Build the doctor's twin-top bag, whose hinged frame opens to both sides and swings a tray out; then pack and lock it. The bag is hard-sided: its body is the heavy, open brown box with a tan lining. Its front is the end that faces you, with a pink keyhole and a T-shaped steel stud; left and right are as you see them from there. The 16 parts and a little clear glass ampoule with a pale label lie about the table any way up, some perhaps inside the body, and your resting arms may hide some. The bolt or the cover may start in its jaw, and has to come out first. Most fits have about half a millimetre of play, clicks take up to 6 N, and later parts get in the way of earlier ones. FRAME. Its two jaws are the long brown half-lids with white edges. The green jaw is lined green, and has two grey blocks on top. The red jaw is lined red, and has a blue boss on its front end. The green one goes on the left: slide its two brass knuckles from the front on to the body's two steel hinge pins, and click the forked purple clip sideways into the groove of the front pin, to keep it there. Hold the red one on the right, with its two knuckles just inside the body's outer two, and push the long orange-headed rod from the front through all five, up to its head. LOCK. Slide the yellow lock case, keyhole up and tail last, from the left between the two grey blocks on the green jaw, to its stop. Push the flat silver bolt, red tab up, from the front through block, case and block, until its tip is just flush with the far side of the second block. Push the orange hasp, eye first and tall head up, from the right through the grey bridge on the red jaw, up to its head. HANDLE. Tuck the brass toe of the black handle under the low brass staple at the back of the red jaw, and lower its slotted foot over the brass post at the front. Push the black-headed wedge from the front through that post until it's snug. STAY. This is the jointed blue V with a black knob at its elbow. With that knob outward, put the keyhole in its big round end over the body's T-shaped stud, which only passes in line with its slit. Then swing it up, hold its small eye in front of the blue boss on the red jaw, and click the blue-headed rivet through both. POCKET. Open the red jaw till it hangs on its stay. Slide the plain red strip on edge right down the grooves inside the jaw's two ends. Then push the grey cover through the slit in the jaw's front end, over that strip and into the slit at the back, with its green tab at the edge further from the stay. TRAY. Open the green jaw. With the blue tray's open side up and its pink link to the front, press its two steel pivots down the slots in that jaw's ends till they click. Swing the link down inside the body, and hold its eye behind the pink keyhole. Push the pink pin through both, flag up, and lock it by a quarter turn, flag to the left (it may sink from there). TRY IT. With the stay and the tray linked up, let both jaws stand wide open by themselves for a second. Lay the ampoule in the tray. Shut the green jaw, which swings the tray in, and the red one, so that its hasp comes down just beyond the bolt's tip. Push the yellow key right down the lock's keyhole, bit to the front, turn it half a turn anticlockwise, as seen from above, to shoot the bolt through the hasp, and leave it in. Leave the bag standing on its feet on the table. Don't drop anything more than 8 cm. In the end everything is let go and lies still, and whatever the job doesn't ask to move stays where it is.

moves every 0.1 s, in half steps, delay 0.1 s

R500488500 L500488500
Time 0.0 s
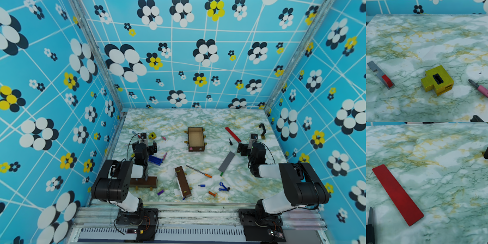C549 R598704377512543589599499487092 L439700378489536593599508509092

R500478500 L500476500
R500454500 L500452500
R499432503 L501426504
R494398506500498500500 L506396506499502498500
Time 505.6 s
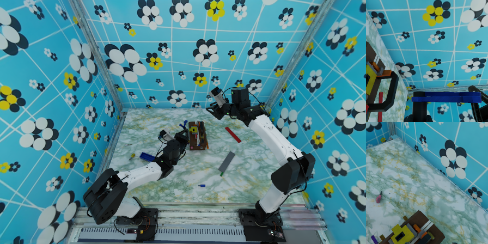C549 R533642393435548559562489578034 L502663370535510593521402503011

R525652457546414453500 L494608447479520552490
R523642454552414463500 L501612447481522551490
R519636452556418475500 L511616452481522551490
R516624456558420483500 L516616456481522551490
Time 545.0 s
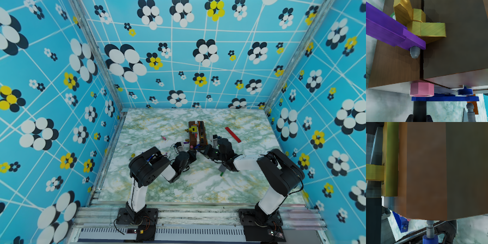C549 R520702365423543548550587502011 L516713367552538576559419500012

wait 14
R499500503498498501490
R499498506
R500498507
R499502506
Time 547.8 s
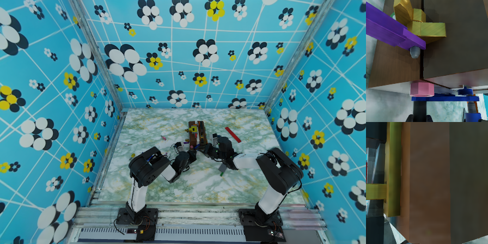C549 R520702366422542547549587503011 L516713367552538576559419500012

R509508499
R510510501
R513512501
R513512501
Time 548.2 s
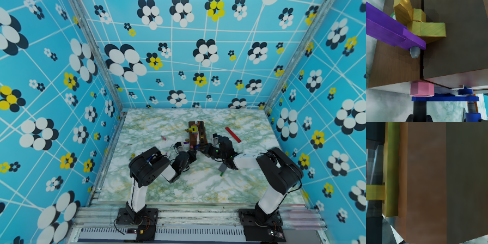C549 R521702366422542546549587503011 L516713367552538576559419500012

R510510501
R510510501
R509510499
R509510499
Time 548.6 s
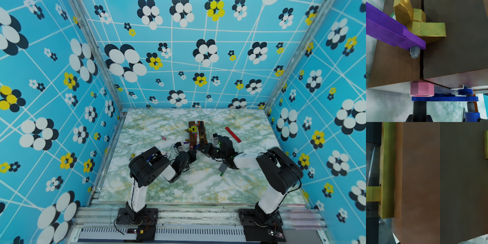C549 R521702366422542545549587503011 L516713367552538576559419500012

R510510501
R509510499
R509510499
R509510499
R509510499
R509510499
R509510499
R507508500
R504506499
R503504501
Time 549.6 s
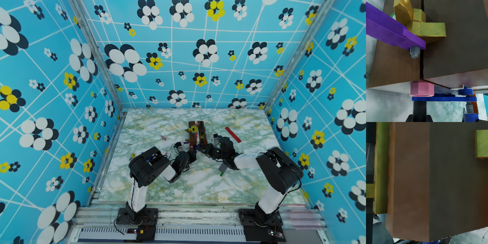C549 R522703366422542546549587503011 L516713367552538576559419500012

R502504499
R503504501
R502504499
R502504499
R502504499
R502504499
R502504499
R502504499
R500504500
R500504500
hold
R499504498 L500500500500500500514
R498504497
R498504497 L500500500500500500496
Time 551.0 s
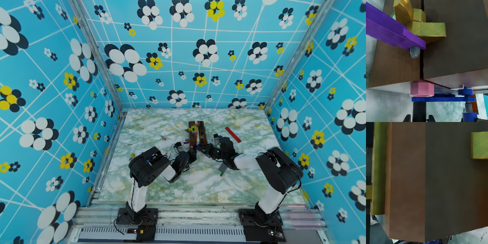C549 R522703366422542547549587503011 L516713367552538576559419500020

R498502497 L500500500500500500490
R498502497 L500500500500500500495
R498502497
R498502497
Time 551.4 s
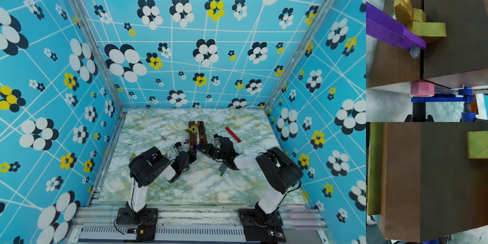C549 R522703366423543547549587502011 L516713367552538576559419500014

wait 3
R498500501
R498500504
R500500507
R502498511500502500490
R499496510
R498496508
R498494508
R498496508
R498496508
R497496507
R498494508
R497494507
R498494508
R498496508
R497496507
R497496507
R498494508
R498494508
R498494508
R498496508
R498494508
R498496508
R498496508
R497494507
R497494507
R500496507
R500496507
R497496507
R498494508
R499496506
R499496503
R497496499
R494496494
R495496496
R499496498
R498496497
R498496497
R499496498
R499496498
R499496498
R499496498
R499496498
R499496498
R499496498
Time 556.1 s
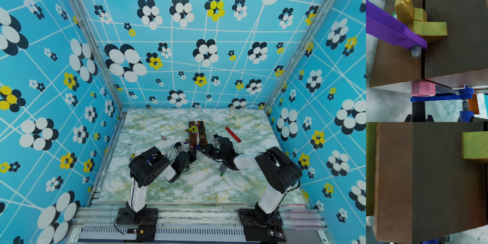C549 R522704367423543547549587502011 L516713367552539576559419501014

R499496498
R499496498
R499496498
hold
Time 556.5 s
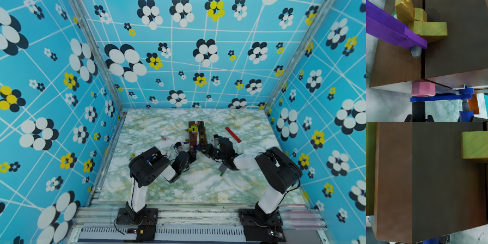C549 R522704367423543548550587502011 L516713367552539576559419501014

hold
R499496498
hold
hold
hold
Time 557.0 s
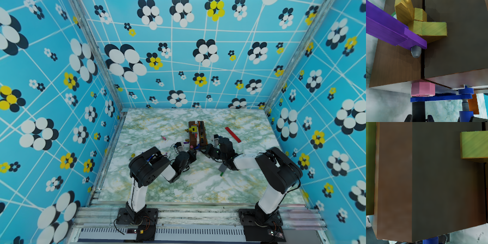C549 R522704367424543548550587501011 L516713367552539576559419501014

hold
R501498502
R504498502
R504498502
R504498502
R504498502
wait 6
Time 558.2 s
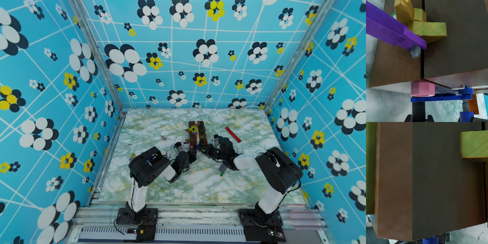C549 R522704367424543548550587501011 L516713367552538576559419501014

hold
hold
hold
hold
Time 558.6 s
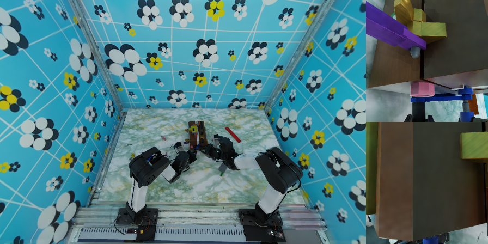C549 R522704366423543548550587502011 L516713367552538576559419500014

hold
hold
R499498498
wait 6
R499498503
R499498506
R498498508
R498498508
R498498508
R498498508
R498498508
R498498508
R498498508
R498498508
R497498507
R499500506
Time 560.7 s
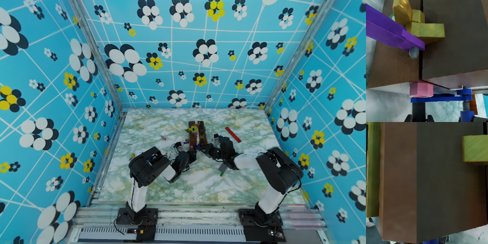C549 R522703367423543547550587502011 L516712367552538577559419500014

R499502506 L499504498
R499502506 L499504498
R499502506 L499504498
R501502504 L499504498
R501502504 L499504498
R501502504 L500504500
R501502504 L500504500
R501502504
R501502504
R499502503
hold
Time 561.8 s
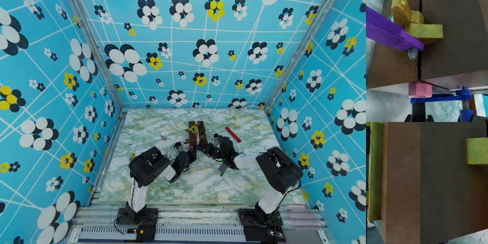C549 R522703367423543547550587502011 L516712367552538577558419500014

hold
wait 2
R500498512
R503496519503502501490
R510486534507508500490
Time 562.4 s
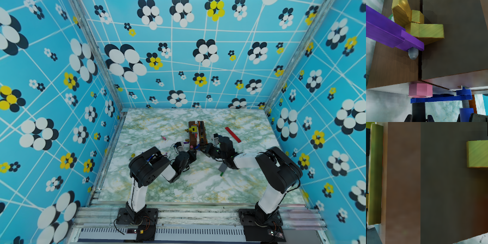C549 R522703368423543547549587502011 L516713367552538577559419500014

R517474544513514501490
R518468546516518502490
R523462554520522501490
R522462552520522501490
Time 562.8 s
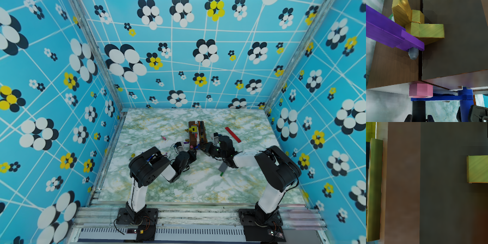C549 R522703369423542547549587502011 L516713367552538577559419500014

R522462552518522502490
R515470541516516502490
R511476531513512501490
R510476529512512500490
R505482523510510501490
R504486517507508500490
R503488512506506501490
R501492509504504499490
R499494503503502501490
R497498499500500500490
R495500496
R495500496
R496498498
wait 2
R499500498500500500514
R499500498500500500509
R500500500500500500507
hold
R499504496
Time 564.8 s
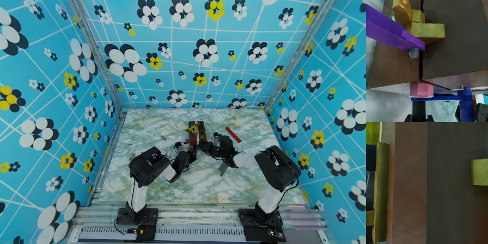C549 R522702370422541548549587503020 L516713367552538577559419500014

R498506494
R498506494
R499506496
R499506496
R499506496
R501508494
R501508494
R498506494
R498508494
R498506494
R501508494
R501508494
R501506494
R498506494
R498506494
R500508493
R501506494
R501506494
R501508494
R498506494
R498508494
R498508494
R501508494
R501506494
R501508494 L500500500500500500508
R501508494 L500500500500500500508
R498506494
